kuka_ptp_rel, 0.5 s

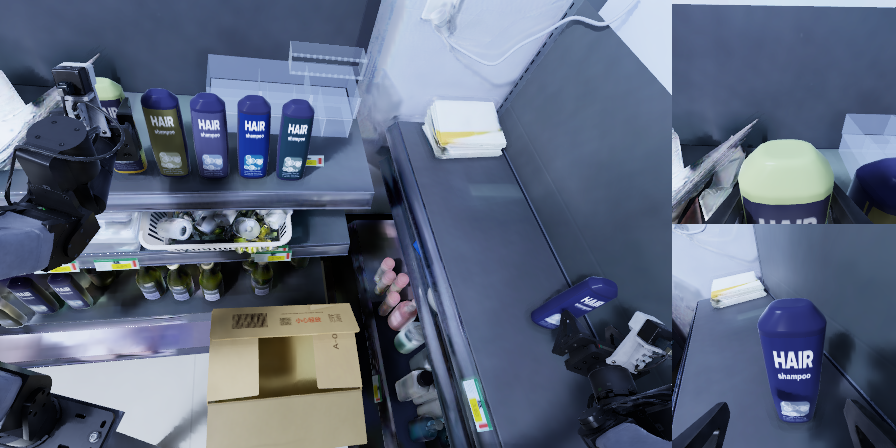R joints -49 91 30 42 -46 -12, 341 -511 136, 97 -3 -23, -4 -100 -6, 85. L joints -1 77 33 42 -22 -3, 411 369 248, 93 36 -3, 36 -93 2, 55. Camera -1 2 698, 58 -4 -82, 21 -96 20

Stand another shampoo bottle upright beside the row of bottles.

R: PTP_REL {A1 3.06, A2 4.70, A3 3.36, A4 2.25, A5 2.63, A6 0.90}
R: GRIP(85.0)
L: PTP_REL {A1 0.00, A2 0.70, A3 -0.56, A4 1.46, A5 -0.08, A6 0.15}
L: GRIP(14.4)
